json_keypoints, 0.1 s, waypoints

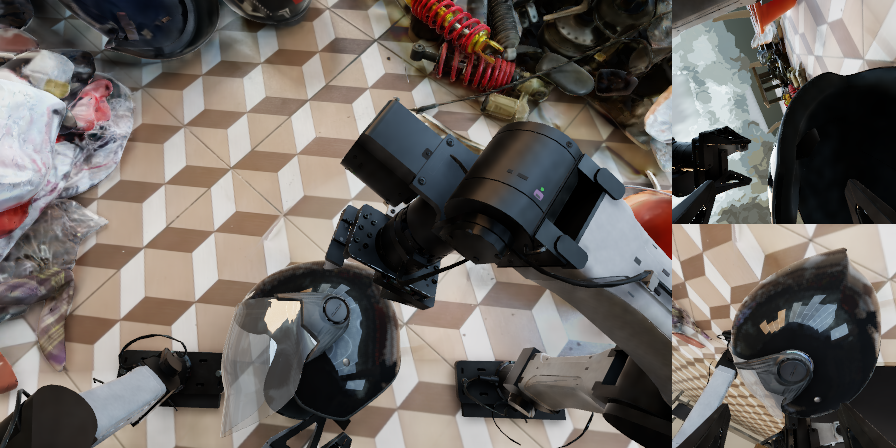R 135 -18 292, -16 41 -90, -36 -87 -34, 79. L -49 16 215, 78 -61 -16, 7 34 -94, 93. Camera 54 4 725, 32 2 -95, 3 -100 -1
{"right": {"points": [154.3, -67.7, 399.6, 153.2, 25.0, 308.6, 117.8, -61.4, 275.1]}, "left": {"points": [-142.5, 89.0, 234.4, -45.5, 35.1, 161.6, -53.2, -3.2, 267.9]}}

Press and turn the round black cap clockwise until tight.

{"right": {"points": [154.3, -65.8, 400.1, 153.1, 26.0, 308.1, 117.8, -61.8, 275.4]}, "left": {"points": [-158.5, 99.5, 236.7, -66.9, 37.7, 162.8, -76.0, 0.9, 270.6]}}
